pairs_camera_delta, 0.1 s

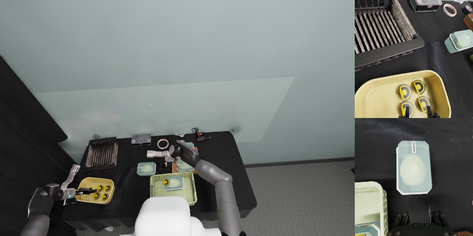R -133 337 1293, -50 50 71, 3 -81 59, 36. L -564 474 1186, 42 19 89, 90 0 -43, 35. Camera 1283, -3 -67 -75

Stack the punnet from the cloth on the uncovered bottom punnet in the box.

R: position x=+0 y=+0 z=+0 rotation rx=+0.1 ry=+0.0 rz=+0.1 grip=+1 | L: position x=+45 y=-35 z=+13 rotation rx=+4.8 ry=+7.1 rz=+11.6 grip=+1
